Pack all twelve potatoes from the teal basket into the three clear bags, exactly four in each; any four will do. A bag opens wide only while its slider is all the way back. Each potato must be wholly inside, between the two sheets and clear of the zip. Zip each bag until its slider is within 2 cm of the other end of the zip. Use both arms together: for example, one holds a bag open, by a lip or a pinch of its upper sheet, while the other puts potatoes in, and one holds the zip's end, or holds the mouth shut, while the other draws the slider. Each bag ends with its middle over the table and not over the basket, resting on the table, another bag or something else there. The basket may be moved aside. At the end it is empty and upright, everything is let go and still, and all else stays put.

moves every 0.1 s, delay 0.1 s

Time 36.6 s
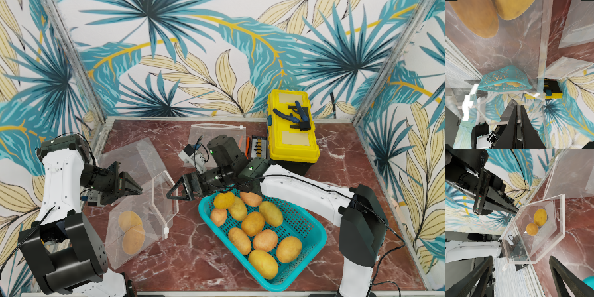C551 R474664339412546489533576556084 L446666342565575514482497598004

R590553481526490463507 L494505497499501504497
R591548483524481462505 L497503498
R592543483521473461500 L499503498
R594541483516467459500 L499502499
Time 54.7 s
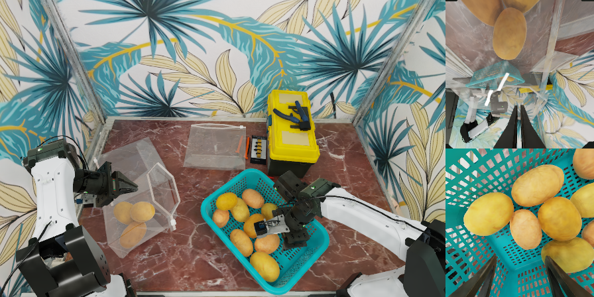C551 R547702323476597490479505598069 L445661342567569527473488596004

R484534504503498502500
R484532504503499502500
R485532504
R490524500
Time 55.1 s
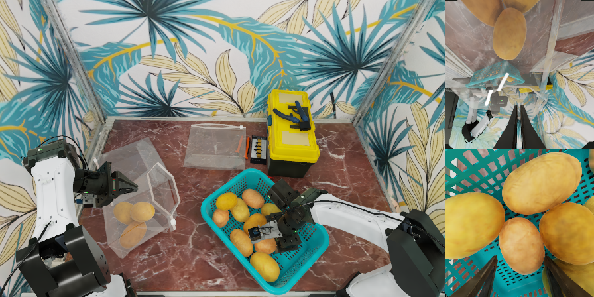C551 R544712324474596492476502597068 L445661342567569527473488596004

R493514500
R494506500
R495504500
R495504500499500500473
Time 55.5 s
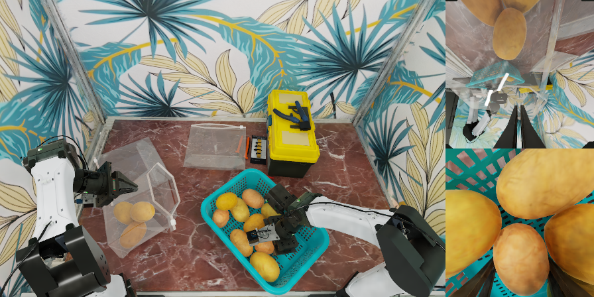C551 R543716323475596492477502597068 L445661342567569527473488596004

R495504500500500500473
R496504498499500500478
R496503498499500500478
R496504498499500500478
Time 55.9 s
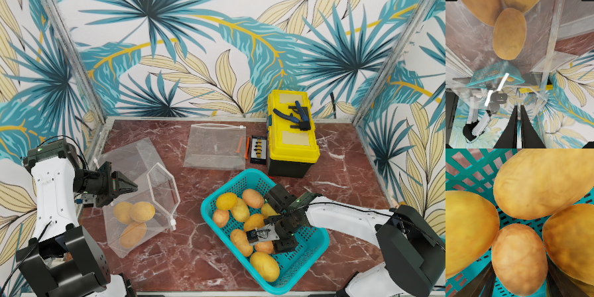C551 R543716324474596493477501597064 L445661342567569527473488596004

R498488499
R500473500
R502456501
R504442502
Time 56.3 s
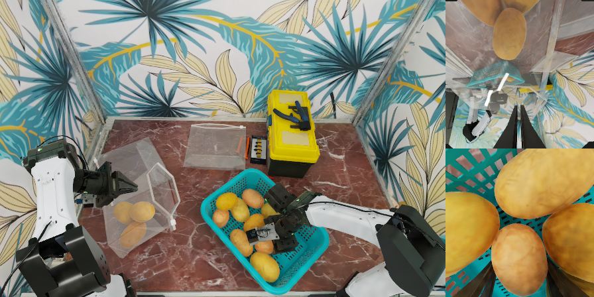C551 R543714324475597492478502597064 L445661342567569527473488596004

R507433501
R511431498
R515432496497499499490
R516432494496499498490
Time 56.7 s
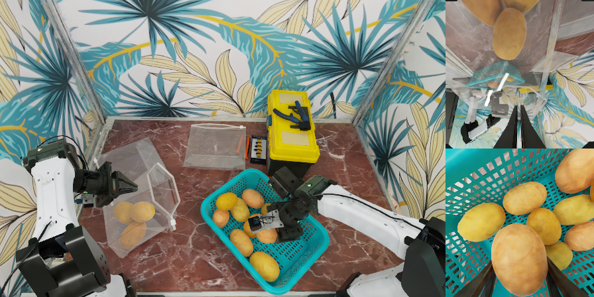C551 R543695327473596495478499597064 L445661342567569527473488596004

R514452491496499498490
R511471489496498499490
R510488488496499499490
R507492492
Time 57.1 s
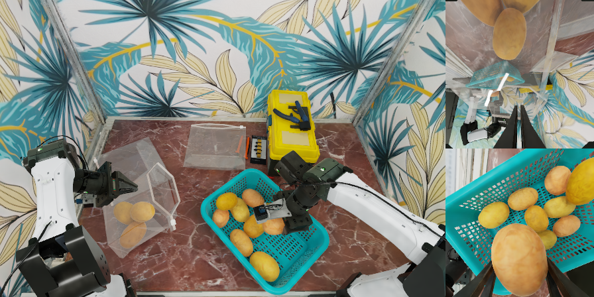C551 R545683327475597493477501597064 L445661342567569527473488596004

R503491496
R502491497
R501491498
R499492499
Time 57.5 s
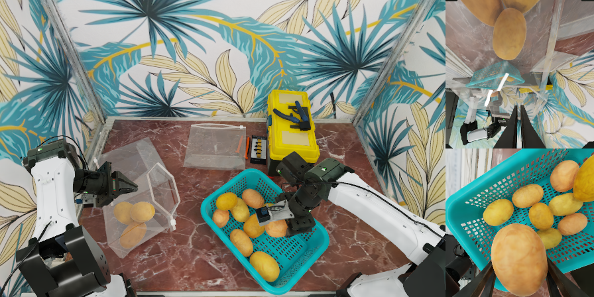C551 R547682325476597491477503597064 L445661341567569527473488596004

R498494501
R498497501
hold
hold
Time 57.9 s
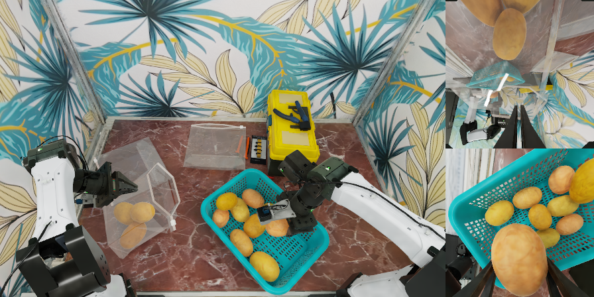C551 R546680325474596492477502597064 L445661341567569527473488596004

hold
R477490506494507507490
R455480512487513513490
R436473516481519519490
R429474516476523521490
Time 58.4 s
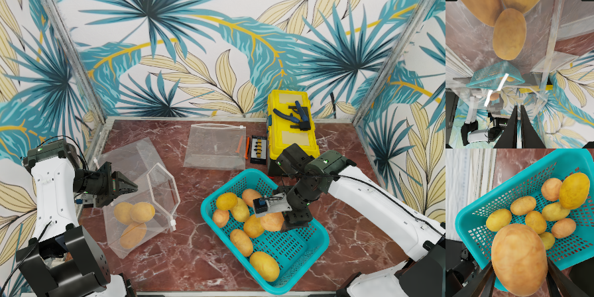C551 R540675328467594489483505598064 L445661341567569527473488596004

R427476511475523521490
R423475510475522521490
R420477511477520520490
R418479514478519520490
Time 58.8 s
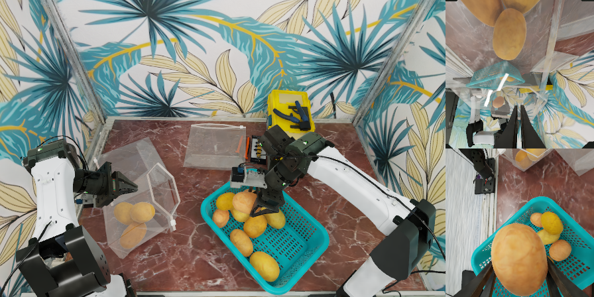C551 R520667335446582481501524597064 L445661341567569527473488596004

R417481517479518519490
R416480519480518519490
R415479520481518519490
R415478520482518520490
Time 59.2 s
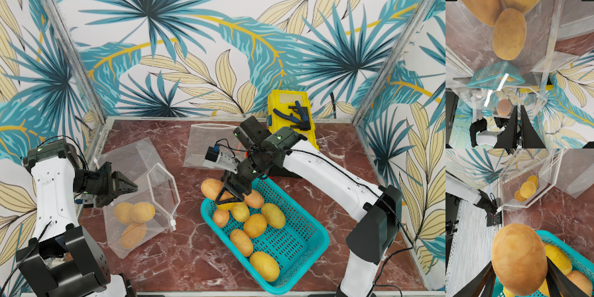C551 R497662340430568478513542590064 L445661341567569527473488596004

R419485518485516518490
R424493516487514517490
R434510510492509513490
R442522506496506510490
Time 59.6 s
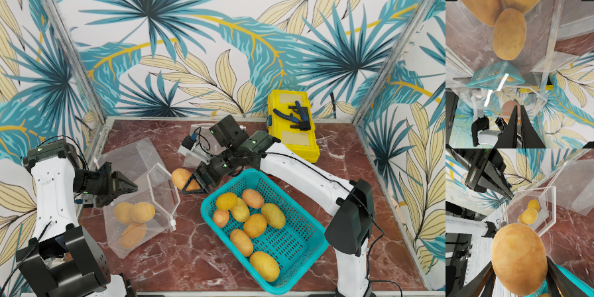C551 R476661344419555480520557580064 L445661341567569527473488596004

R449528505499503507490
R454531505501502506490
R457532507502502505490
R458529509504503505490
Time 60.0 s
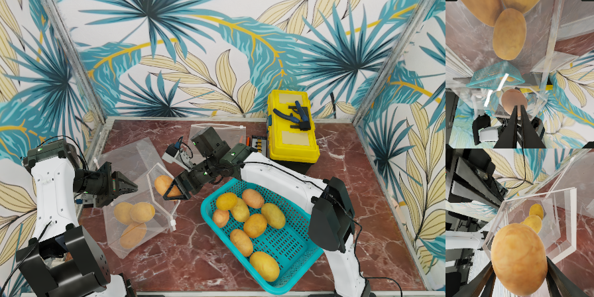C551 R464670344417552478520563575064 L445662341566570527473488596004

R455529509505503505490 L502498500
R451529506506502506490 L505496500501500496497
R449529503506500506490 L506495500501500495497
R452529504506501506490 L505495500501500496497
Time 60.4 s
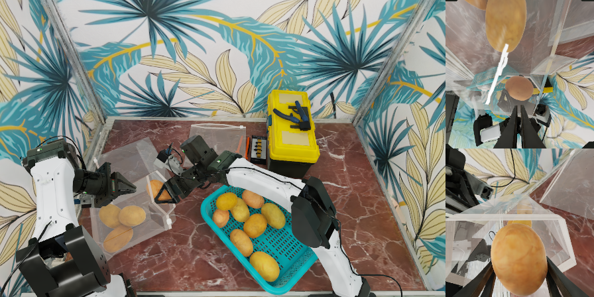C551 R455680346417552479520563575064 L444662341565571527473488596004

R467522508505502504490 L503497500
R480518510504504502490
R488516509503504501514 L502498500
R489516508503504501514 L503498499
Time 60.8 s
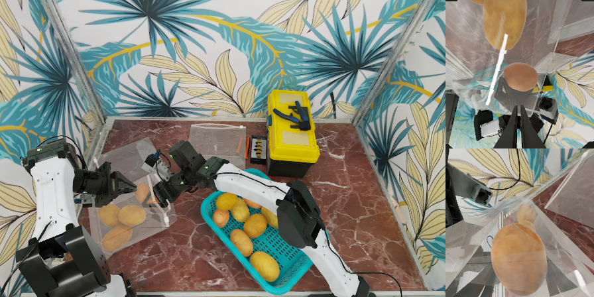C551 R448683345416549478516563576064 L444662342565570528473487596004

R489516508503504501512 L502498499
R491521506503504499500 L505496498499499496497
R491521506503504499500 L505496498499499496497
R491521505502504499500 L506496498499499496497
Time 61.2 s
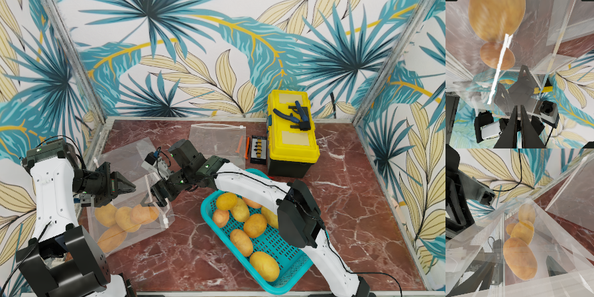C551 R447681346415547478515563577074 L443662342564572528474486596004

R491521505502504499500 L506496498499499496497
R506505504502503499500 L506496498499499496497
R521490504502503499500 L506496498499500496497
R535476503502503498500 L506496498499500496497
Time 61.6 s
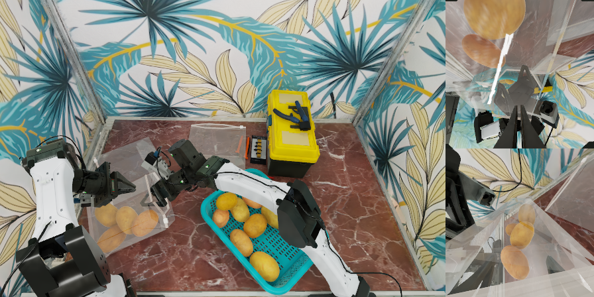C551 R448681346414547478515562577074 L443662342565571528474487596004

R545463502502503498500 L503497499
R549455503503502499500 L497501502
R552453502 L493505502500499505497
R537472500 L492506502500500506497
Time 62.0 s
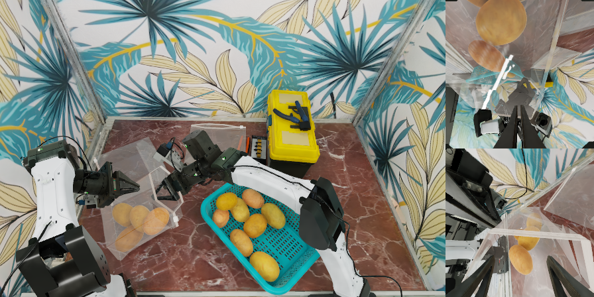C551 R459668346414547482517561578076 L446660341570566527473490596004

R522492497499499497500 L492506502500500506497
R509506495498499497500 L492506502500500506497
R504510493498498497500 L493506502501500506497
R502508494 L494505501501500505497
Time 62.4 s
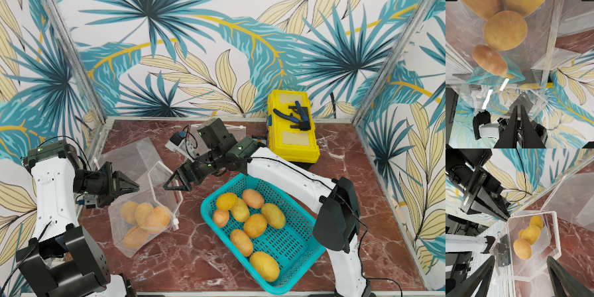C551 R467661348414548484519560578076 L446660341569567527473490596004

R502507495 L497503501
R501505496
R500502497
R500498498
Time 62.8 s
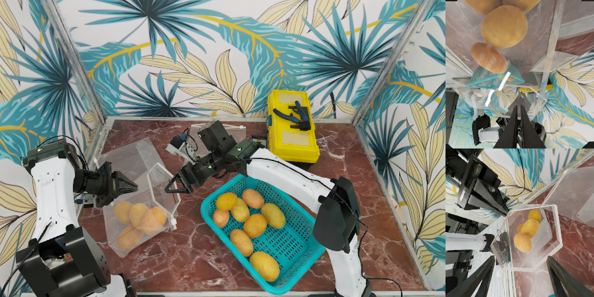C551 R467664347415549482519561577076 L445661341567569528473488595004

R499498499
R499498499
R499497499
R499497499
R499497499
R500497500
R500498501
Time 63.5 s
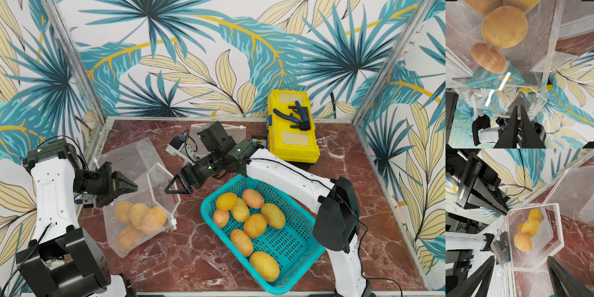C551 R467664347415549482518561577076 L445661341567569528473488595004

R500498501
R500498501
R500498501
R500498501
R500498501
R500498501
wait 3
R498502489496505499495 L482500500500502508497
R497506478493509498495 L465499501501503516497
R495509469489513496490 L449498502502505524497
R491508469489516496493 L441498503504506529497
R489508474489519497489 L443500501504508531497
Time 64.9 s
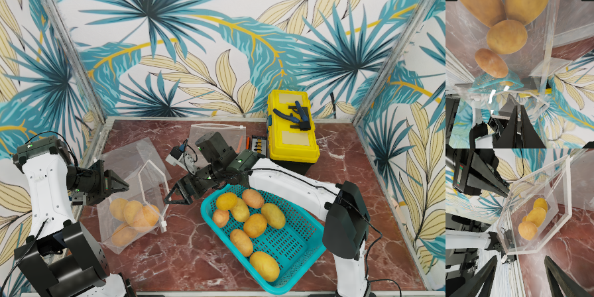C551 R467666338415550482523566571067 L437660342558576528475484596004

R490511478488521496493 L446503499503508532497
R491512480488522496490 L463512496495511525497
R491511480488523496493 L476520496489514520497
R491511480488523496489 L494531496483517514497
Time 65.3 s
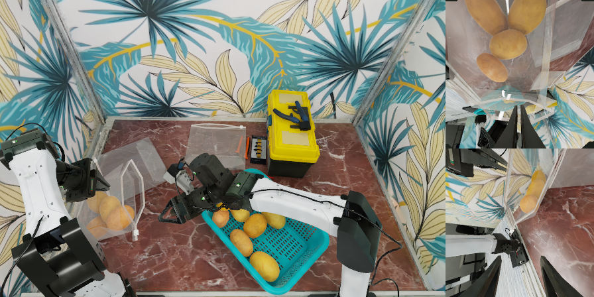C551 R465670326416552487536572559054 L425663342540588525487478597004

R491510480487523496493 L505540494479520512497
R491511480487523497490 L506550492480516516497
R492512480487524496493 L503557490483511520497
R492513482488524496489 L495560490488506526497
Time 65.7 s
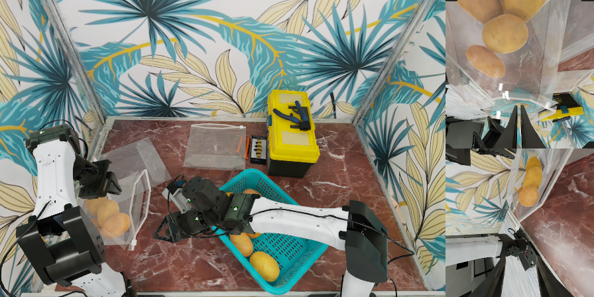C551 R463673314417555493547577543041 L432672342539592505508491599004

R492513485488524496493 L487555495495501531497
R491516490489523496492 L483542503502500533497
R490520495489522496500 L484533508506499532497
R488525500491519497500 L483530511507498532497
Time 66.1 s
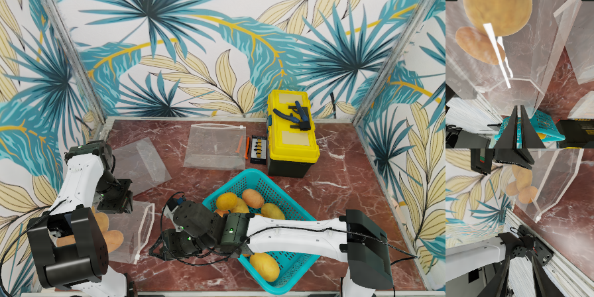C551 R461676305418558499556579525030 L436689337519598493516504599004

R485534503492517496500 L482531512507497531497
R483544507493515495500 L481529513507497531497
R481550508494514494500 L479527513508496531497
R480547509494514495500 L478523513508496532497
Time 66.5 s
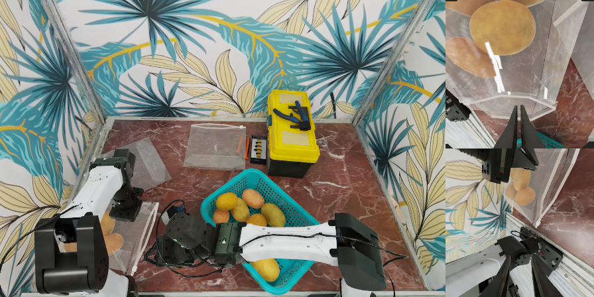C551 R457682303419559503559580512029 L437699336496600496518505598004

R478541510495513496500 L478521513509495532497
R476536511495513498500 L479515511507495525497
R475533511496513499500 L481512510505495518497
R475534511496513498500 L482510509504496511497
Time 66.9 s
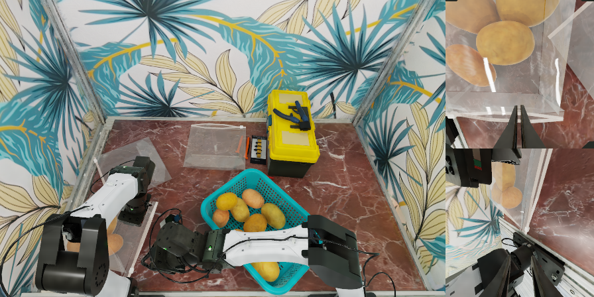C551 R453694304423563505563577501029 L436703337475597501517504598004

R476537510496512498500 L485509507502497509497
R483529509497510498500 L487508506502497508497
R490520508499508498500 L488508506501498507497
R494512507500506498500 L489508505501498507497
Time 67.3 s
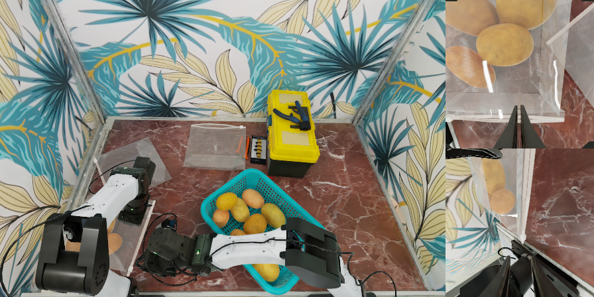C551 R448702304424564507564577493029 L435704337472596502515503599004

R494509507501505499500 L489508505501498507497
R495511506502505498500 L489508505501498506497
R497513506502505498500 L489508505501498506497
R498512505502504498500 L489507505501498506497
